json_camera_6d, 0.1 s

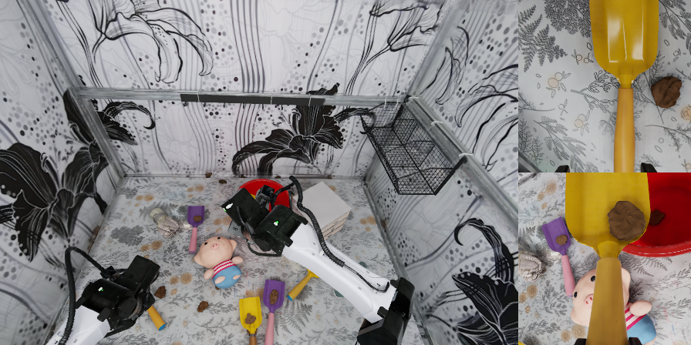R -38 145 706, -24 11 96, 88 45 16, 25. L -343 369 697, -28 47 84, 70 -50 51, 40. Camera 893, 3 -69 -73
{"right": {"position": [-0.038, 0.145, 0.706], "rotation": [0.416, -0.885, 0.207, 0.878, 0.450, 0.162], "gripper": 0.025}, "left": {"position": [-0.343, 0.369, 0.697], "rotation": [-0.662, -0.725, 0.189, 0.696, -0.501, 0.514], "gripper": 0.040}}

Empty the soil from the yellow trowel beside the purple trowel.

{"right": {"position": [-0.022, 0.143, 0.759], "rotation": [0.515, -0.744, 0.425, 0.821, 0.571, 0.005], "gripper": 0.000}, "left": {"position": [-0.343, 0.369, 0.697], "rotation": [-0.661, -0.726, 0.189, 0.697, -0.500, 0.514], "gripper": 0.041}}
